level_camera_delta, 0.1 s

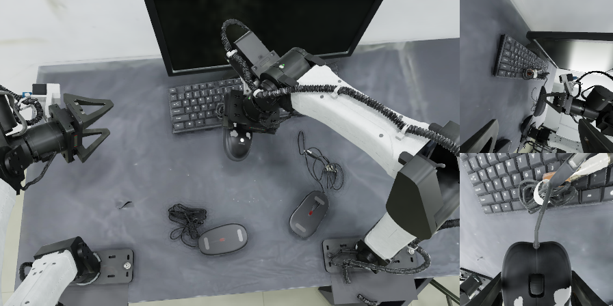R 19 701 290, -34 94 1, 94 34 -2, 62. L -239 625 270, 72 43 55, 33 -90 27, 83. Camera 821, 0 95 31, 100 0 0

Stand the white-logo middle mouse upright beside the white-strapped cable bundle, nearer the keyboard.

R541530475497504474486 L500500500500500500501
